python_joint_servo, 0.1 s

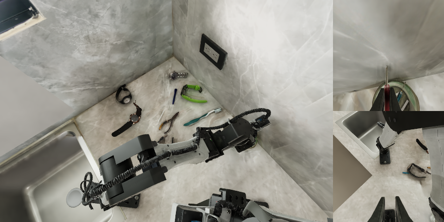R joints 86 49 83 -80 0 0, 14 -42 326, 5 69 -72, 100 -7 0, 15. L joints -62 116 70 16 -1 -1, 269 -259 97, 43 -75 -50, -87 -50 0, 8. Camera 60 -5 717, 39 9 -92, 10 -99 -6
right.servo_j([1.503, 0.862, 1.442, -1.388, 0.008, 0.002])
right.gripper.move(0.015)
left.servo_j([-1.076, 2.018, 1.218, 0.274, -0.018, -0.011])
left.gripper.move(0.008)

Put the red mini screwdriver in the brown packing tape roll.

right.servo_j([1.507, 0.860, 1.445, -1.377, 0.005, 0.002])
right.gripper.move(0.016)
left.servo_j([-1.075, 2.020, 1.225, 0.296, -0.021, -0.016])
left.gripper.move(0.000)
